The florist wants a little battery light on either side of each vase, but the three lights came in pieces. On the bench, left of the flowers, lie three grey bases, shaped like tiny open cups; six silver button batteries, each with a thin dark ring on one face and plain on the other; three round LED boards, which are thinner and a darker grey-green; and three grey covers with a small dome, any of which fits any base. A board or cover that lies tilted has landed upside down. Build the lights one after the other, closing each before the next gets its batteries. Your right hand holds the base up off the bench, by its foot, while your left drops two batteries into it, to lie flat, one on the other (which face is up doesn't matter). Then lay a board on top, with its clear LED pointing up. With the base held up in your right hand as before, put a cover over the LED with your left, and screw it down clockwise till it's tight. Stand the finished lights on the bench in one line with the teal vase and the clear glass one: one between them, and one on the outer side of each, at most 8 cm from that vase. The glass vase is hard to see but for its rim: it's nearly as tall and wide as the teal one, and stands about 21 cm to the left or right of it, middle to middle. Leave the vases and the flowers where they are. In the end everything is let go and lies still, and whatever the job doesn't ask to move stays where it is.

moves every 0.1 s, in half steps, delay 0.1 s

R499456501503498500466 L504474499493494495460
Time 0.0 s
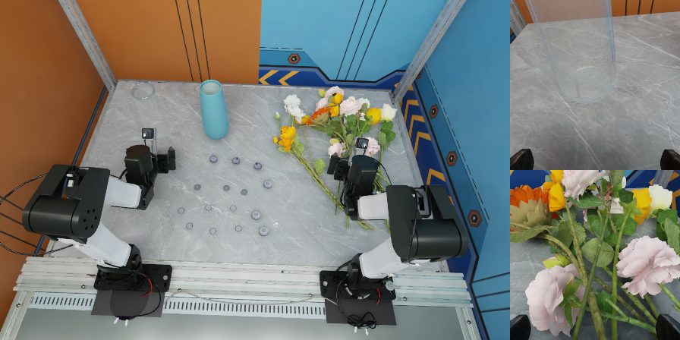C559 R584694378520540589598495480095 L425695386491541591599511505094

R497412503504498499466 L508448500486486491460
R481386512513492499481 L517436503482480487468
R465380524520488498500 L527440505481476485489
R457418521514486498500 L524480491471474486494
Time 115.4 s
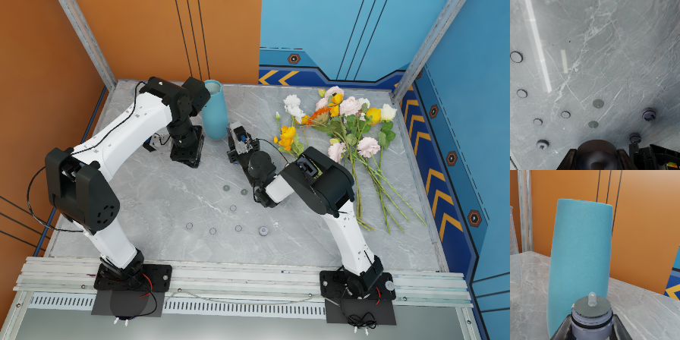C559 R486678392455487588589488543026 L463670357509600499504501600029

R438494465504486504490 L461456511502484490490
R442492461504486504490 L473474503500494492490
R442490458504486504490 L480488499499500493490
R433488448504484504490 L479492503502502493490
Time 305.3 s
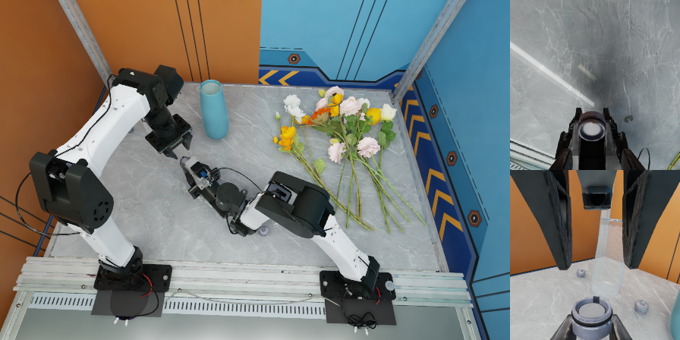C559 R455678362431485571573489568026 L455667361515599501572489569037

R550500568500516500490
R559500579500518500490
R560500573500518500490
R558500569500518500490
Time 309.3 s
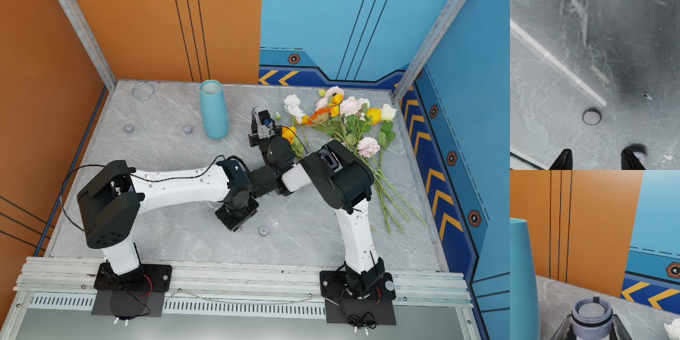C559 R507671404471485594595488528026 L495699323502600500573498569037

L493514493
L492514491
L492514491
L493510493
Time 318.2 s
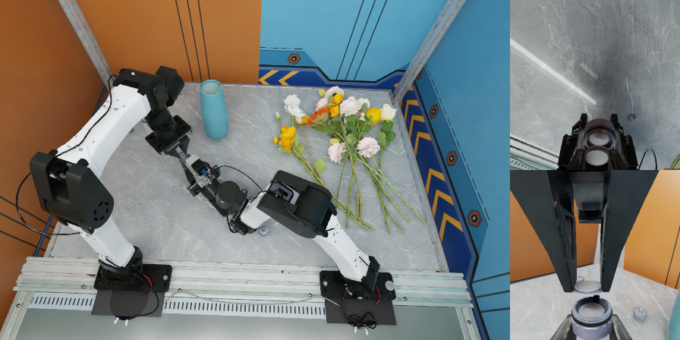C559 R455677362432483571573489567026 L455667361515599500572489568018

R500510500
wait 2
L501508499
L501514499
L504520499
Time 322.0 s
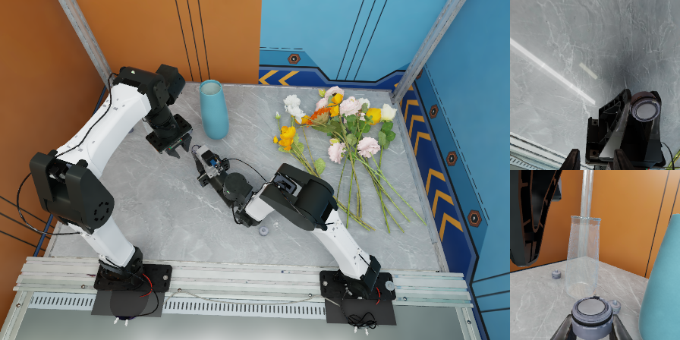C559 R464678374439484578580489560026 L456666360514599500572490569026

R545500551500512500490
R552498553500514500490
R553496552500514500490
R564494558500516500490
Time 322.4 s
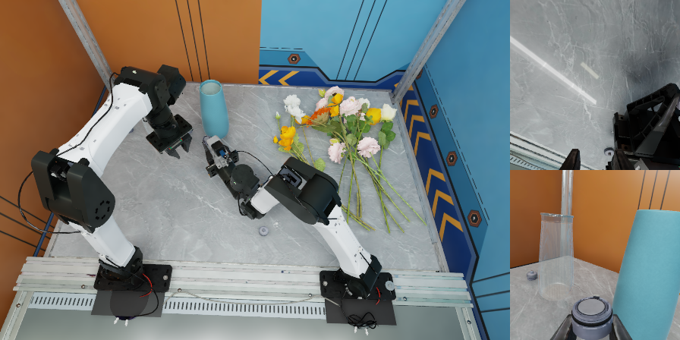C559 R471678382445484582583489554026 L455666360514599499572490569026

R551492546500512500490
R558484545500514500490
R559476540501514501490
R572468545501516501490
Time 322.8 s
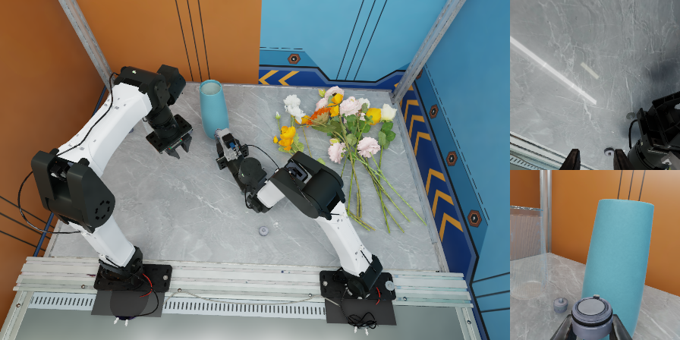C559 R479680389451487586587488548026 L455666360514599499572490569026

R559460538503514503490
R565448538505514506490 L524512497
R567442536505514506490 L550524492500500503500
R579444541505518506490 L571536489501500504500
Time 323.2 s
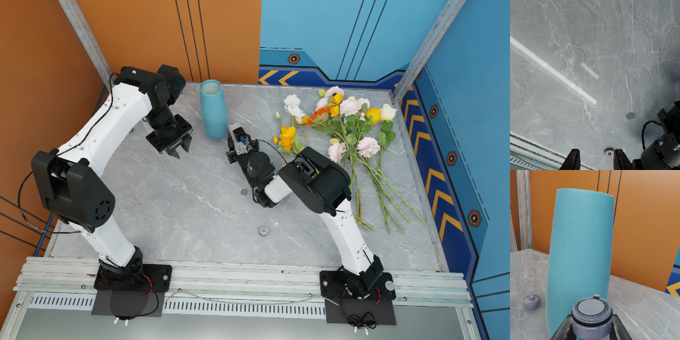C559 R490679396459488590591488540026 L459667360513599500573490568026

R562450532505514506490 L560534488
R565450529507514505490 L556538489498494504500
R570454528504514504490 L558540492500492506500
R582450533506518503490 L571546489500492508500
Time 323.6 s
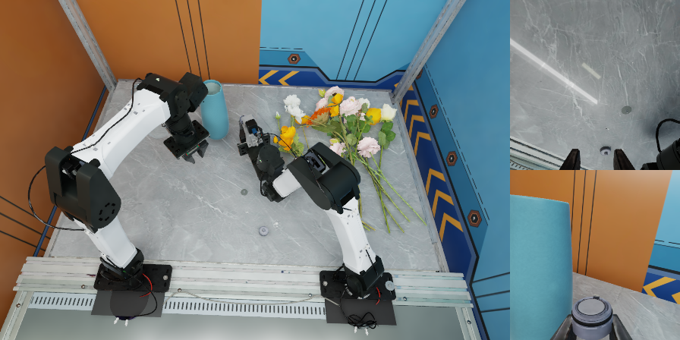C559 R499677400465487593593488534026 L467671359512599500573491567026

R567448528507514505490 L559540487498494507500
R568448524507514505490 L556538489500492506500
R571452521504516504490 L557538491501492507500
R584452526503518503490 L570542490501492507500
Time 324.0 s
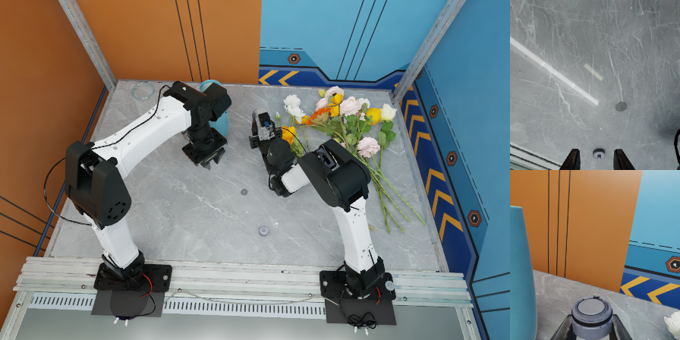C559 R509674405472487595596488526026 L477676357508600499574494567026

R595446529506520503490 L583548486501494507500
R601448526506522503490 L584546490503494506500
R595450521506520503490 L579542495505492506500
R590458520504520502490 L567548495505492506500
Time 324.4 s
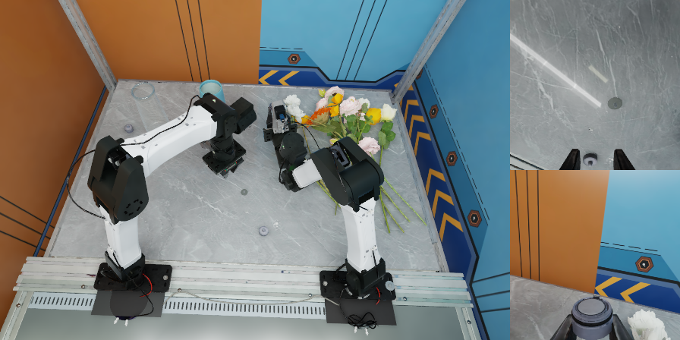C559 R524671409483487598598488515026 L490684354503600498575499566026

R584462520506518503490 L550552495504492504500
R574468518504516502490 L535550497504492504500
R562472514504514502490 L526546498504494504500
R545470507504510502490 L519536496503494503500
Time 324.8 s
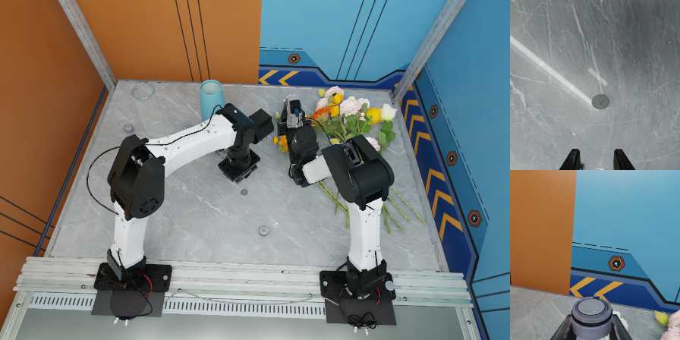C559 R535670413491487599599488507026 L496691354501600499574499568026

R528468501506506503490 L510536493
R518468499506504503490 L503536492
R514466498506502503490 L500538492
R511466498506502503490 L500536492
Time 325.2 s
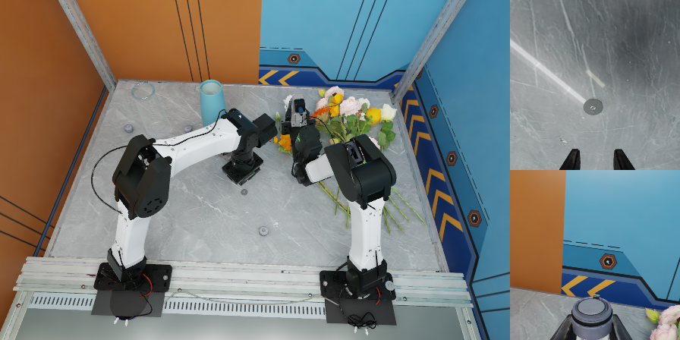C559 R537670414493487599599488506026 L498694354502600500573499569026

R511466498506502503490 L500536492
R511466498507502502490 L499536490
R511470498506502503490 L499534490
R507482499 L502530490
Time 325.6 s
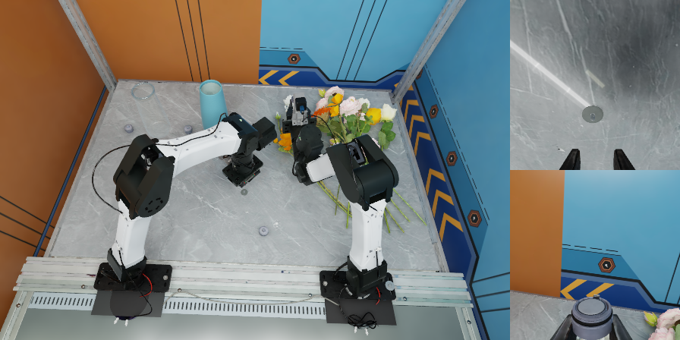C559 R539666413494485599599489504026 L498698354502600500573498569026

R504496499 L499524490
L499520490
R500504500 L496518487
L496516487
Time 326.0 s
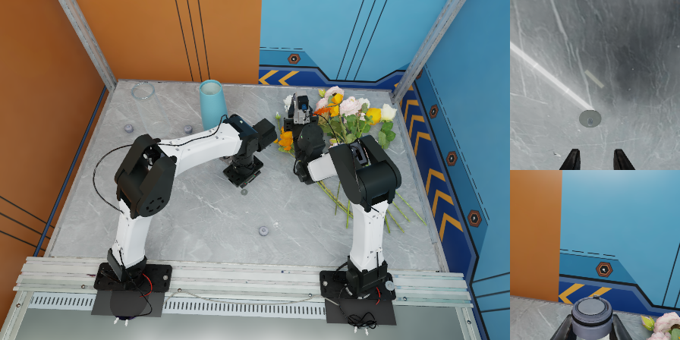C559 R539665413494484599599489504026 L498699355502600501573498569026

L496516487
L496516487
L498514489
L499508493
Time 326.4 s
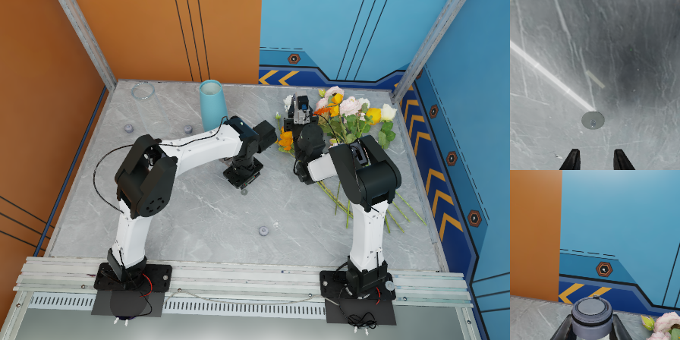C559 R539665413494484599599489504026 L498700353501600500572499569026

L500504497
hold
hold
hold
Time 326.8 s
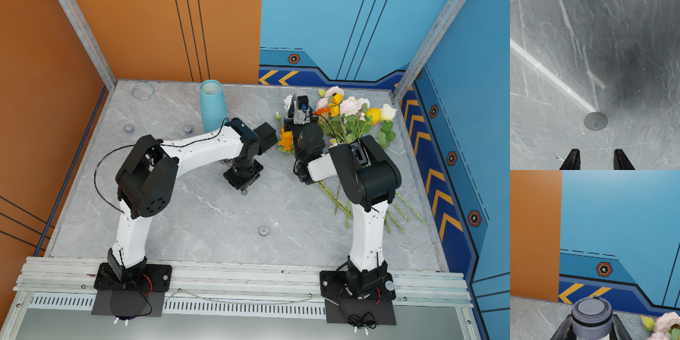C559 R539665413494484599599489504026 L498701353501600500572500569026

hold
L499512499
L499522499
L500528500
L503520503
L504514504
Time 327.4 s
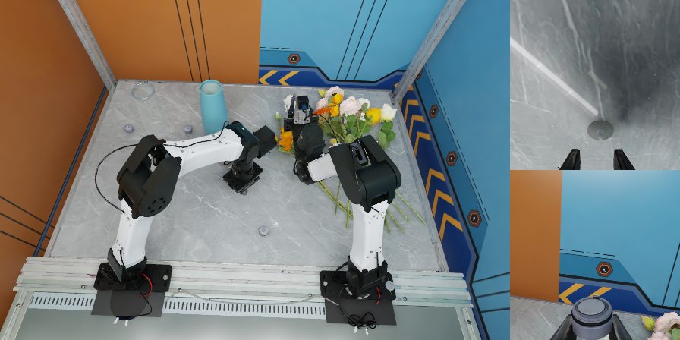C559 R539665413494484599599489504026 L497704352499600499572501569026

L504512504
L503516503
L503518503
L503518503
